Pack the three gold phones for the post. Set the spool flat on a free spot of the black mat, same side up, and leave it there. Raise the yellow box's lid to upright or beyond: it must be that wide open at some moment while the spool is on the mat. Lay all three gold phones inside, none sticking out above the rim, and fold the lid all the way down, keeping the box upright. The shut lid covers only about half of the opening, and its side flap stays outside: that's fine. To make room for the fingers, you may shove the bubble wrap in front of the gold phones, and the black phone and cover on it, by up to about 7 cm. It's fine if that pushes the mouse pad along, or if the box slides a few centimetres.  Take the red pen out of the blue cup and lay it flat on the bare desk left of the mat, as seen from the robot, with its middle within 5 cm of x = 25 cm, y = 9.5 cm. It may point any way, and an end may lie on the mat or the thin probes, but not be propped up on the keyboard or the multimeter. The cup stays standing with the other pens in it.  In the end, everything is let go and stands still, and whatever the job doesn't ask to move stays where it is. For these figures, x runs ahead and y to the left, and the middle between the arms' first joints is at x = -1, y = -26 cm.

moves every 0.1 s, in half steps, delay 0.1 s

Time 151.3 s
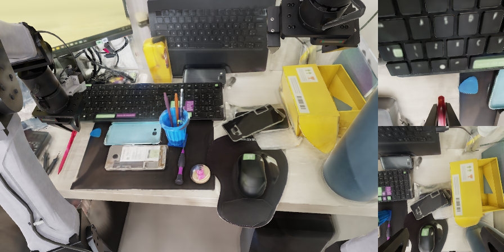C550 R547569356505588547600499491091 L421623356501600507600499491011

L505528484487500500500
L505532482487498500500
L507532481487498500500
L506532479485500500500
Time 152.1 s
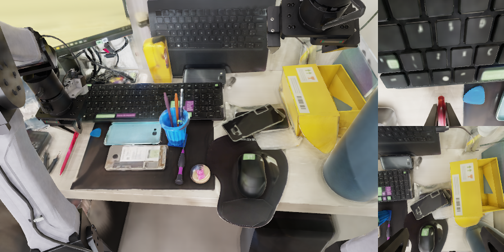C550 R547569356505588547600499491091 L420626358501600506600500490011

L507516475487498500500
L507516475487498500500
L507514477489498497500
L505512484491498499500
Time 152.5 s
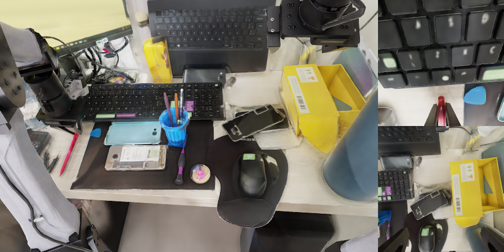C550 R547569356505588547600499491091 L421627357500600505600500490011

L504506486493498498500
L505502488
L503500491
L503500491
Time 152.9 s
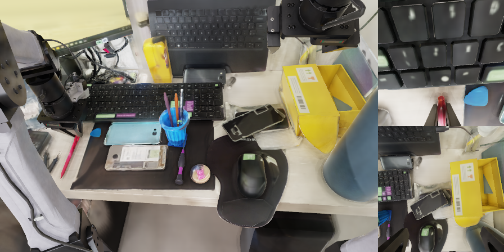C550 R547569356505588547600499491091 L421628356500600503600500491011

L503500495
hold
hold
hold
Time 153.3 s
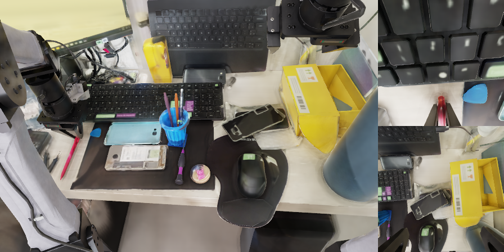C550 R547569356505588547600499491091 L421628355501600502600499491011

hold
hold
L501500502500500500519
L501498502500500500519
L501498502500500500512
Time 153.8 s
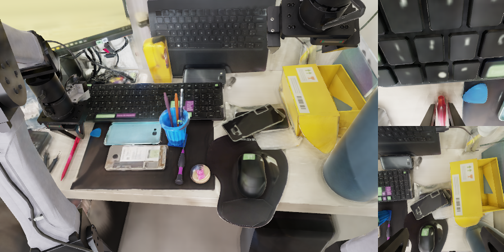C550 R547569356505588547600499491091 L421628355501600501600499491023

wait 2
L499498503
L496458514516500505500
L493416525530500509500
L493378530544500511500
L491348530553500515500
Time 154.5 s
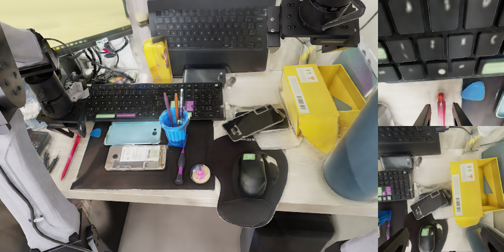C550 R547569356505588547600499491091 L421624356500600505600501491029

L514348504546500506521
L535360478535502497521
L552368460528502489532
L565368454526504483521
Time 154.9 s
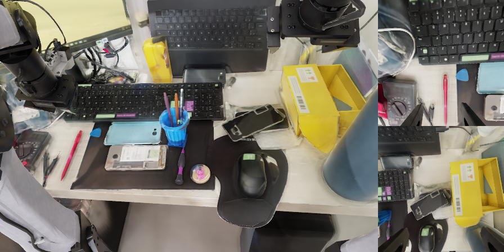C550 R547569356505588547600499491091 L422603356494597525599508493054

L570362455528504483532
L570354457530504482522
L554392472525504486511
L535434485517502488500
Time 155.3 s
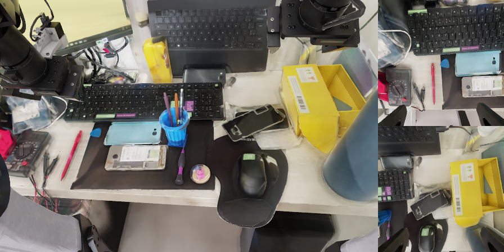C550 R547569356505588547600499491091 L430585349499594534600504492091

L522470495510502491500
L514478504510502493500
L511476509513502496500
L510476512513502496500
